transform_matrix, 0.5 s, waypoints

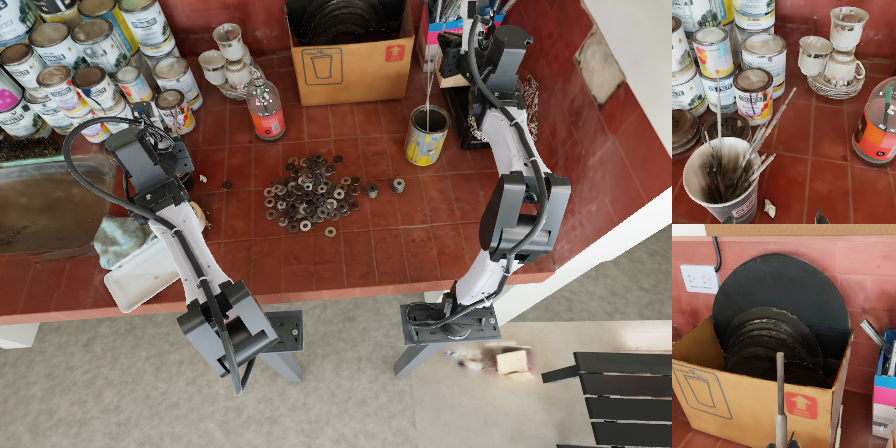R 530 -221 372, 93 36 -6, 36 -93 -3, 3. L 346 373 297, 92 16 -37, 17 -98 1, 34. Camera -198 44 902, 47 -1 -88, -5 -100 -2
right matrix: 0.072 0.361 0.930 0.530 -0.007 -0.932 0.363 -0.221 0.997 -0.032 -0.065 0.372; gripper: 0.003
left matrix: 0.359 0.173 0.917 0.346 0.072 -0.985 0.157 0.373 0.931 0.010 -0.366 0.297; gripper: 0.034

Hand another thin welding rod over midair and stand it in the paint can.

right matrix: 0.066 0.321 0.945 0.533 0.002 -0.947 0.322 -0.237 0.998 -0.020 -0.063 0.374; gripper: 0.000
left matrix: 0.363 0.205 0.909 0.347 0.081 -0.979 0.188 0.389 0.928 0.005 -0.371 0.289
